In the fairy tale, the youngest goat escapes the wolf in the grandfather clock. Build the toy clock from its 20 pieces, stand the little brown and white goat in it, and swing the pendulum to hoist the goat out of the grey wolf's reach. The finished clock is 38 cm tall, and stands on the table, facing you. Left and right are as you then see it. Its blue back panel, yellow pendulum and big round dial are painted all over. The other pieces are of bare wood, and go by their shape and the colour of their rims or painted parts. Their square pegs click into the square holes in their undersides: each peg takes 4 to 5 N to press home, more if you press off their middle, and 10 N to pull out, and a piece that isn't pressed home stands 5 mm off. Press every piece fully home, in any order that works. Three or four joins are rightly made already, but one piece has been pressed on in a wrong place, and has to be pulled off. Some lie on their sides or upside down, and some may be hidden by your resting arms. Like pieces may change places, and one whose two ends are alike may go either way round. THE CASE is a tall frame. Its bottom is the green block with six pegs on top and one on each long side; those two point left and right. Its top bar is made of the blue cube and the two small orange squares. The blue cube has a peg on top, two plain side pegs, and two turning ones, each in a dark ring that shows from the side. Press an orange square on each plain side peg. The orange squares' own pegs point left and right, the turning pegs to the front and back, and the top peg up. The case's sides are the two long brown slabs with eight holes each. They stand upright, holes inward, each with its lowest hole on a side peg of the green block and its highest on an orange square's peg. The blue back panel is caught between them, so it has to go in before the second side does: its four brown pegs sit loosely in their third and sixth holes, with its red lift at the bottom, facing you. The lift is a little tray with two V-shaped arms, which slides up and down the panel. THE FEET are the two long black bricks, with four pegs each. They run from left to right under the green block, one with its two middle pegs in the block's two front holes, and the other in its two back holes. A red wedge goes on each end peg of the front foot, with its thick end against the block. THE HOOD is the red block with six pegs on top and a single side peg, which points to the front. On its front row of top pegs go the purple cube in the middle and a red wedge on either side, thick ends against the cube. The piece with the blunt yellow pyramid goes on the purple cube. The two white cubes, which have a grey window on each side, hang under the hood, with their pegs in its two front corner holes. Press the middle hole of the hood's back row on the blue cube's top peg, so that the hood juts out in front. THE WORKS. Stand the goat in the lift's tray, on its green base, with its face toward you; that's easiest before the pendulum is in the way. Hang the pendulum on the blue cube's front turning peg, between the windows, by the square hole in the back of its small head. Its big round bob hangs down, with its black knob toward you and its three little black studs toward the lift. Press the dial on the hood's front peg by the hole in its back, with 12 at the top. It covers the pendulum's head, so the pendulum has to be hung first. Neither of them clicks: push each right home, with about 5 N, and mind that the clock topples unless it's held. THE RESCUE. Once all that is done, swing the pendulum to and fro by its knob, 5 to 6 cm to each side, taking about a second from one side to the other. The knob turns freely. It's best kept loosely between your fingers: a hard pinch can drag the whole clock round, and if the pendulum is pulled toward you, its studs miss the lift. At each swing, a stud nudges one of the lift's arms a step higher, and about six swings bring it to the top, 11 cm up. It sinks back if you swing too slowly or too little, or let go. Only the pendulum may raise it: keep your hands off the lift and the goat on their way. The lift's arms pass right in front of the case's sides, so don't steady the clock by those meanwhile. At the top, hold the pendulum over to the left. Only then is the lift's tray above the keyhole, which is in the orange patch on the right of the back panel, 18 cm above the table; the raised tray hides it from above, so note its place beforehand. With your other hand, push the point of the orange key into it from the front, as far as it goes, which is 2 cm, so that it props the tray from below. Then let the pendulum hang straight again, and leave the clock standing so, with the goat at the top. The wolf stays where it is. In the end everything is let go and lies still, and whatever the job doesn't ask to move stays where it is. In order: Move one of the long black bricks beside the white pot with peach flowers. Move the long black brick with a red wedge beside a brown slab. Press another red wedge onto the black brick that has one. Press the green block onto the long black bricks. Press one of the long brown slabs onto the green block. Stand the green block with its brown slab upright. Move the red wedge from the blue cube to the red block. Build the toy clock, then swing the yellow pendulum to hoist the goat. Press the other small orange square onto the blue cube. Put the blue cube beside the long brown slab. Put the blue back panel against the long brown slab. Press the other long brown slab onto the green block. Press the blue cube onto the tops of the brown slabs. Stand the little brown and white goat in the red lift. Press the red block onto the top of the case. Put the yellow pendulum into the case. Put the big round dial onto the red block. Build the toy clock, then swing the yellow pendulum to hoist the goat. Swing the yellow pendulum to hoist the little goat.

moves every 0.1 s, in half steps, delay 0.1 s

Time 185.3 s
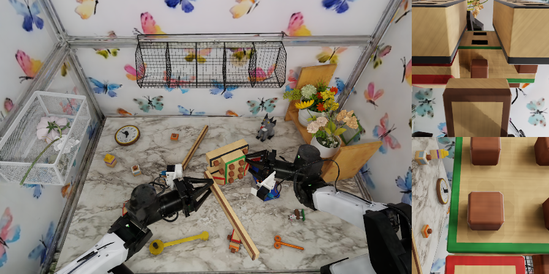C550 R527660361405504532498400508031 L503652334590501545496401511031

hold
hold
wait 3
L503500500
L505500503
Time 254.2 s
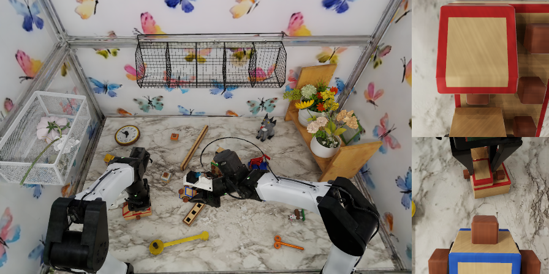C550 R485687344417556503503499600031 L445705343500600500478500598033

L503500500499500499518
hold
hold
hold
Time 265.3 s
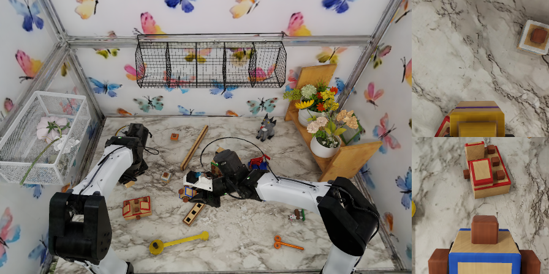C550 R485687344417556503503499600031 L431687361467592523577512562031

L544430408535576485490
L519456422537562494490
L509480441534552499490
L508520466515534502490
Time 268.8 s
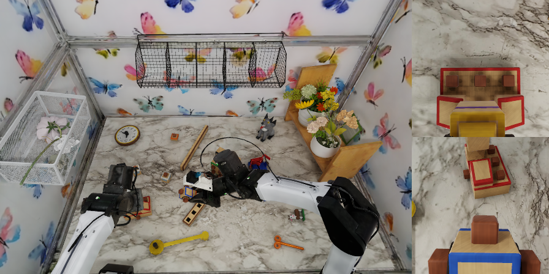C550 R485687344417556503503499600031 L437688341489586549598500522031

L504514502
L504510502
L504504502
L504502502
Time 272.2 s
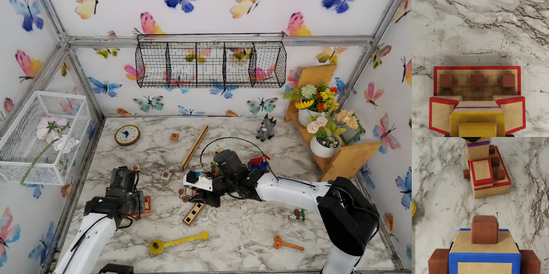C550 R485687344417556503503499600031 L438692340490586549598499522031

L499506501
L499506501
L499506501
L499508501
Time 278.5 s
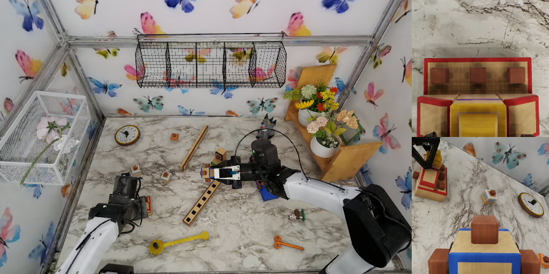C550 R503671358406528520500442582031 L438699338491587548598499520053

R569430505594490510490 L553412514521512481500
R571434501595492507490 L570378561540518470500
R570442494591496502490 L571370595550526466500
R571450493588498499490 L572374608557532465500
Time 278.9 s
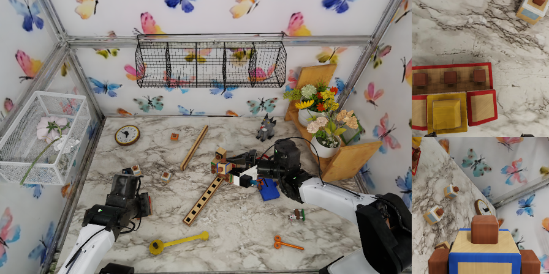C550 R515663360405514526501414551031 L445688341502581559598489513053

R561462491575500497490 L569374605560538471500
R551472492565502495490 L566364602564542475500
R536482492548502494490 L562344594571544480500
R529488493537502494490 L560328586576546483500
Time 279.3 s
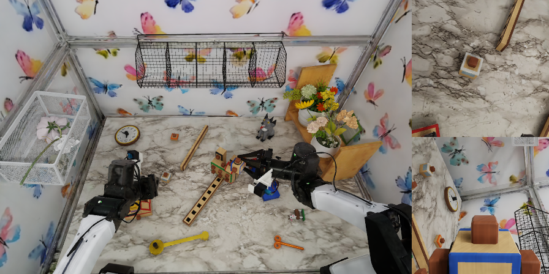C550 R525659360405506531500402520031 L454676355523565573596474494053

R517488495523502496490 L555322571579548486500
R510492494514502498490 L553322560578548492500
R505492493510500499490 L544334546575544497500
R505494493507500499490 L536342535572540503500
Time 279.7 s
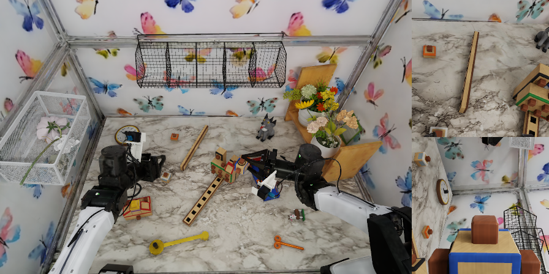C550 R527659360405505532499400510031 L460658366542539582590473466053

R503502503 L524366524561532505500
R501510510 L519384518553526506500
R501510510 L512410513541518507500
R502510509 L506430510531512505500
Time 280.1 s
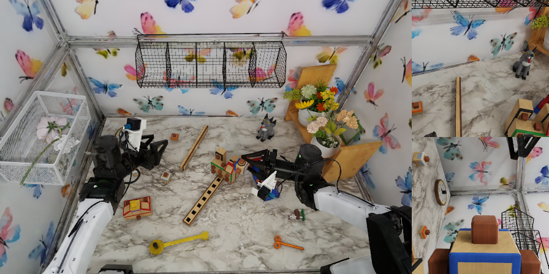C550 R527659360405504531498400508031 L463644371554520582584483449053

R502504506 L502446506522508504500
R503500503 L501452504518504502500
R503502503 L501456501515504502500
R503504503 L501458501514502501500
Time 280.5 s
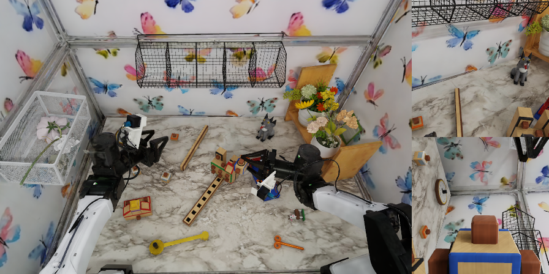C550 R527659361405504531498400507031 L464641372556516581583487445053

R503504503 L494488529505494503500
R503504503 L487516557497486505500
R503504503 L479552594482476510500
R503504503 L473572615475468514500
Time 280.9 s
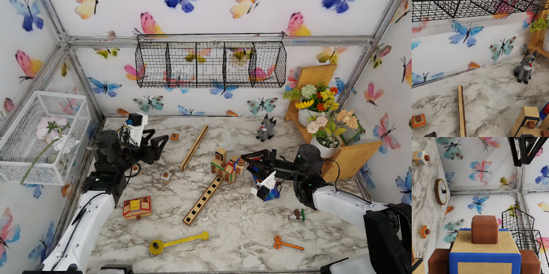C550 R527659361405504531498400507031 L463646377554520582584486448053

R503504503 L473580617473464518500
R503504503 L475590610472462520500
R503504503 L479600599472464522500
R503504503 L480604592472466525500
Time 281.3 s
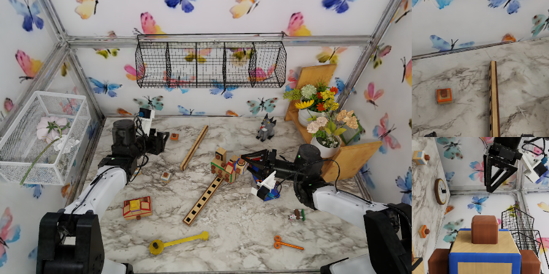C550 R527659361405504531498400506031 L460664394538540583593485465053

R503504503 L484608581472470525500
R501504501 L489612574473472527500
L498614566474478525500
L506616561476484521500
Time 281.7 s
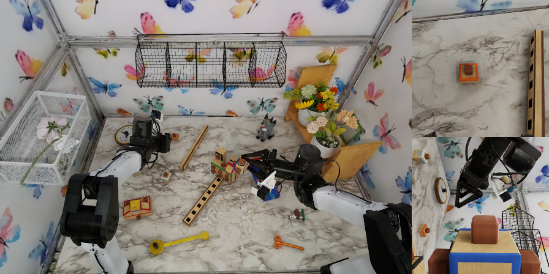C550 R527660361405504531498400507031 L459685406521559578597492479053

L515596559484490515500
L516574558490494509500
L514542552497496505500
L513522547500496503500
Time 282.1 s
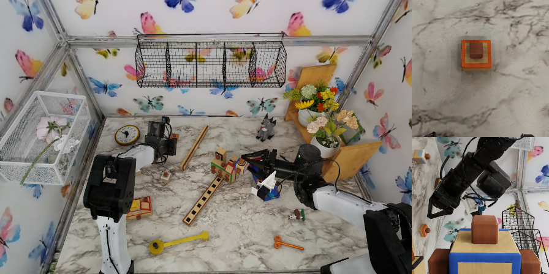C550 R527660361405504531498400507031 L460704414514570570599498483053

L509504532
L509494522
L506480516
L504466520
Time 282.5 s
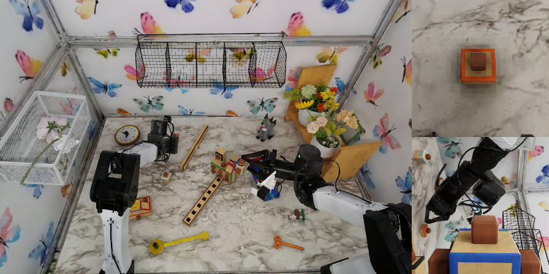C550 R527660361405504531498400507031 L461707418512570570599499484053

L503468519
L503478513
L502492506
L501494504
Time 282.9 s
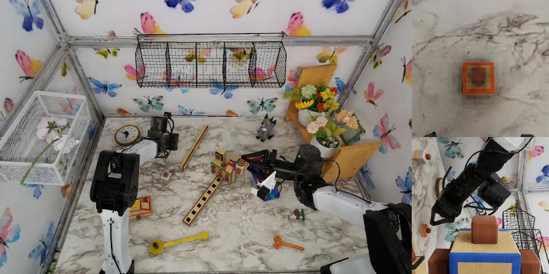C550 R527660361405504531498400507031 L461704420512569571599499484053

L502492506
L502490509
L502490509
L502490509
L502490509
L502490509
L502490509
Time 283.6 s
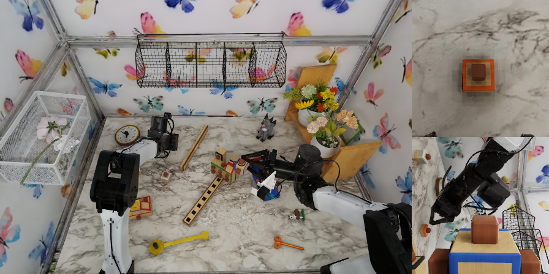C550 R527660361405504532498400507031 L461704419512570570599499484053

L502494506
hold
L503504500
L503504500
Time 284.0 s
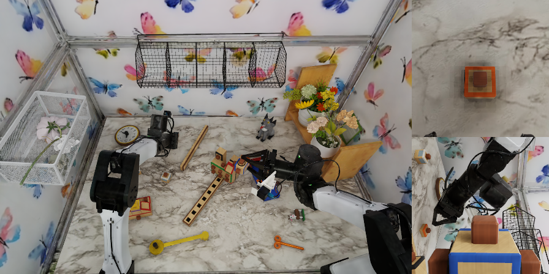C550 R527660361405504532498400507031 L461702420512569571599499485053

L503504500
L503504500
L503504500
L503504500
L503504500
L503504500
L503502500
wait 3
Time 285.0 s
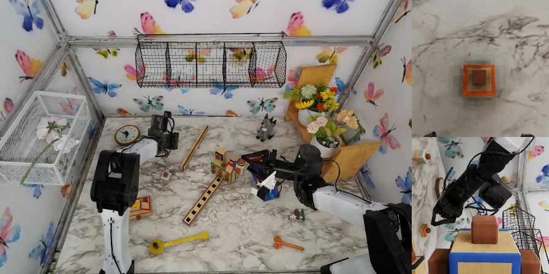C550 R527660361405504532498400507031 L461703420512570571599499485053

hold
L504504507
L506510516
L507520526
L505528530
L504532531
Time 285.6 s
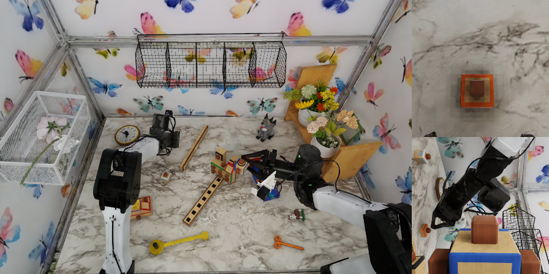C550 R527660361405504532498400507031 L462704423512569571599499485053

L504532531
L504532531
L505530533
L504526529
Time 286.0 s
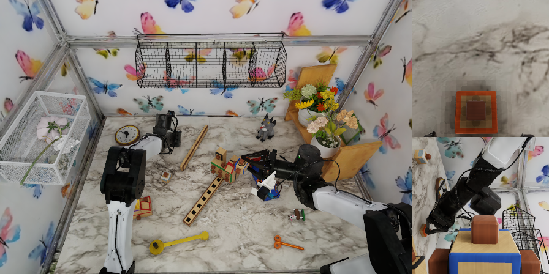C550 R527660361405504532498400507031 L463710429512570571599499485053

L504522523
L502516517
L502512514
L502506509
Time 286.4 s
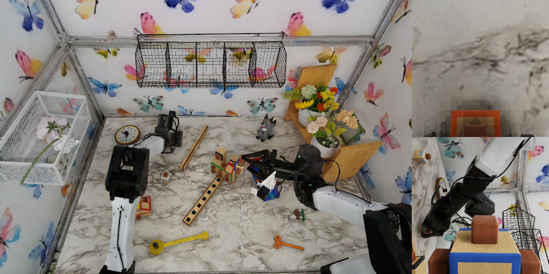C550 R527660361405504532498400507031 L464714432512570570599499485053

L501504504
L497504500
L495506497
L495506497
L495506497
L495506497
L495506497
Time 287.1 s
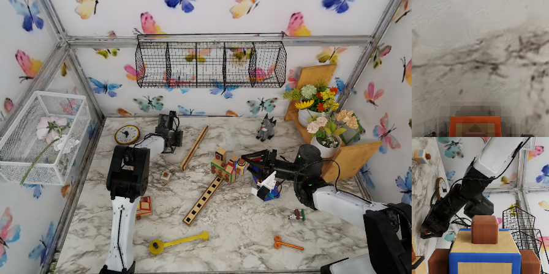C550 R527660361405504532498400507031 L464714433512570571599499485053

L495506497
L495506497
L495506497
L496506496
L496506496
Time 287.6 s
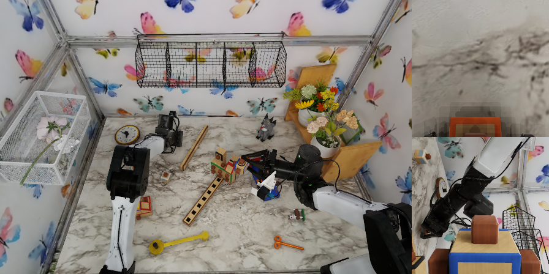C550 R527660361405504532498400507031 L464715433512569571599499485053

L497504497
L496504498
L497502497
L496502498
L497502497
L496502498
L497502497
L496502498
L497502497
L496502498
L497502497500502500462
L497502497500502500462
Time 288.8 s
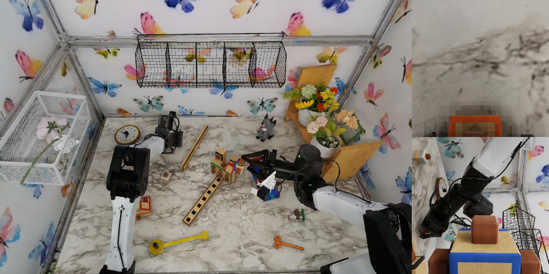C550 R527660361405504532498400507031 L464715433512570571599499485045

L497502497500502500480
L497502497500502500486
L497502497500502500486
L500502497500502500486
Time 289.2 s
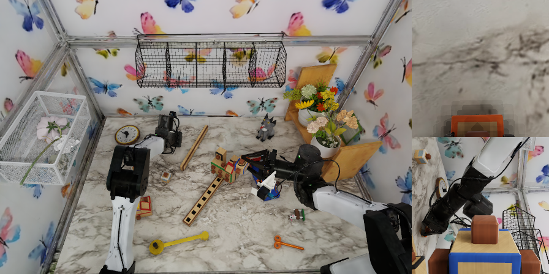C550 R527660361405504532498400507031 L464715433512569571599499485031

hold
L502502496
L500502497
L499502496
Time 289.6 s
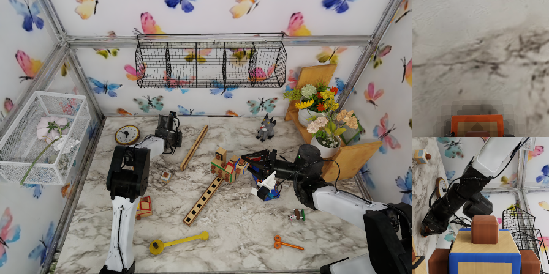C550 R527660361405504532498400507031 L464715433512569572599499484031

L500502494
L502502496
L502502496
L500502494
L500502494
L499502496
L500502494
L502502496
L502502496
L499484490496500501490
L498466483493500501490
L508436485496504498490
L515406487502506496490
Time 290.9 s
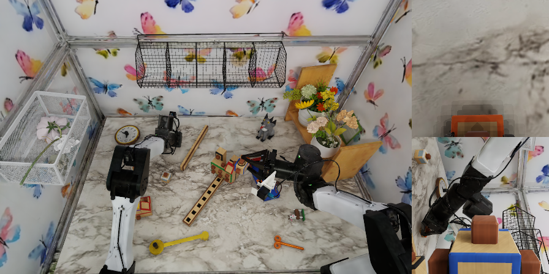C550 R527660361405504532498400507031 L464715432512570571599499484031

L546370486517524495490
L572340487533538492490
L596344460544558498490
L611364439547570504490
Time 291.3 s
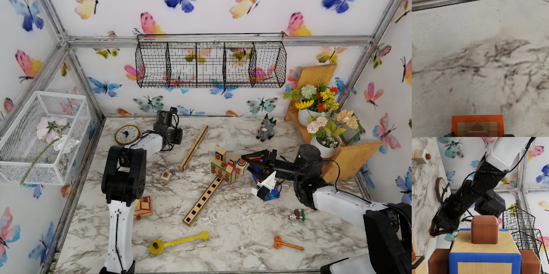C550 R527660361405504532498400507031 L468703429519567572597499475031

L611388417549576513490
L606394411553576514490
L595394402559574515490
L588390397563574514490
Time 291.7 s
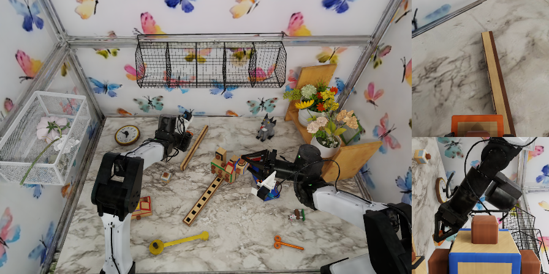C550 R527660361405504532498400507031 L482694415542557571582510444031

L583388392567572512490
L579390387570572513490
L571400378573570513490
L566406372574568511490
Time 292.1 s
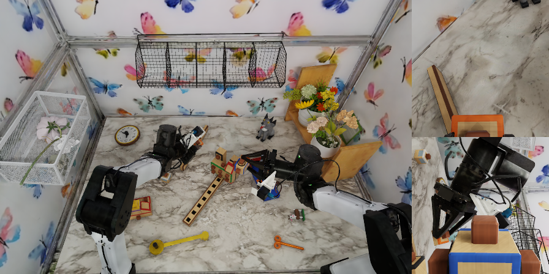C550 R527660361405504532498400507031 L493685397562544565558531425031

L557414366576566510490
L553418364576564507490
L548422361578562506490
L541426359579560505490
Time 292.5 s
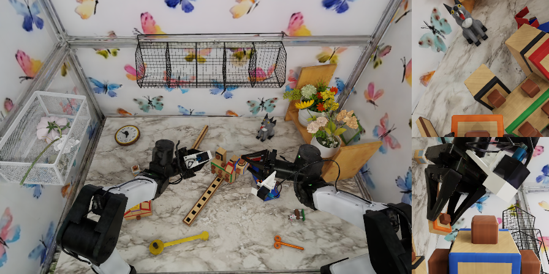C550 R527660361405504532498400507031 L500678376578530554531557424031

L534432360583556503490
L528436363584552501490
L529432373585548499490
L531426381587544495490
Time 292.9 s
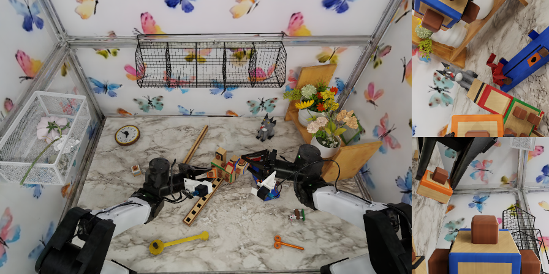C550 R527660361405504532498400507031 L504673355590516539510581443031

L537418397583540491490
L542420409579536489490
L549432443564530491490
L550444472551522492490
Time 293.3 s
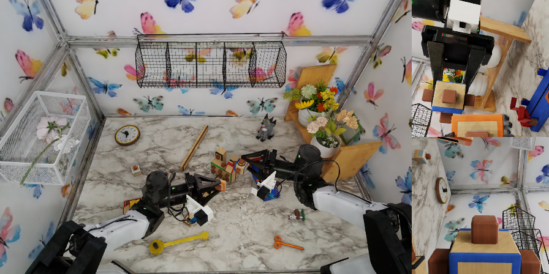C550 R527660361405504532498400507031 L510664340597502523504597475031

L544462507533514495490
L540470526520508496490
L526472523513504497490
L514474509509504498490
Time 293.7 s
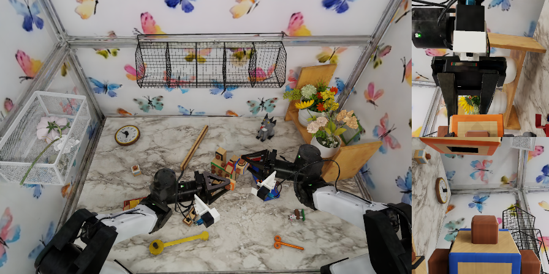C550 R527660361405504532498400507031 L517662341599499517503599489031

L508476500507504496490
L507478499504504496490
L505482506
L503488513
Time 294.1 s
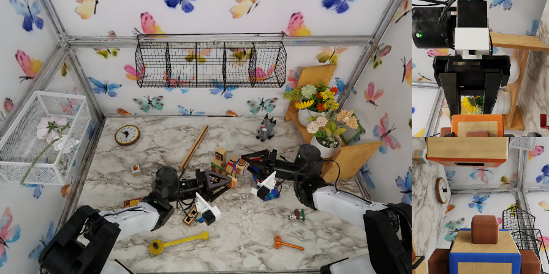C550 R527660361405504532498400507031 L517661342599498516504599491031

L503486513
L504482507
L500478506
L500476506
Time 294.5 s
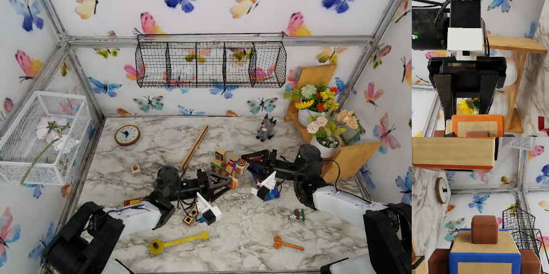C550 R527660361405504532498400507031 L518662342599498515503599490031

L500478506
L500478508
L500478508
L500478508
L500480508
L500480508
L500484506
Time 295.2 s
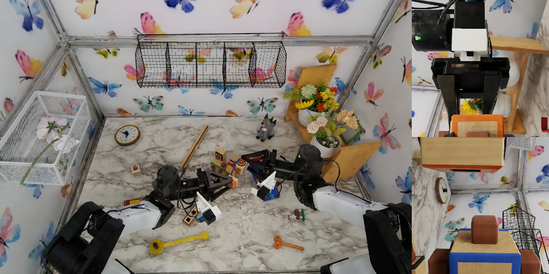C550 R527660361405504532498400507031 L518661342599497514504600491031

L500488503
L500488503
L500488503
L500488503
L500488503
L500490503
L500492503
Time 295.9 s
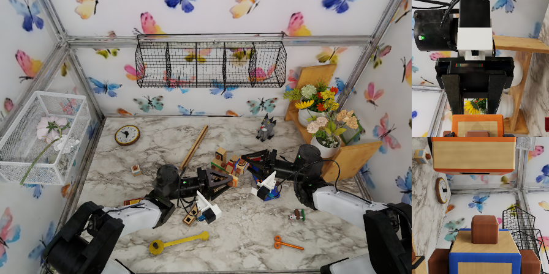C550 R527660361405504532498400507031 L518660342599497514505600492031

L499496501
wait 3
L501498504
L504498510
L506498513
L508502515500500503490
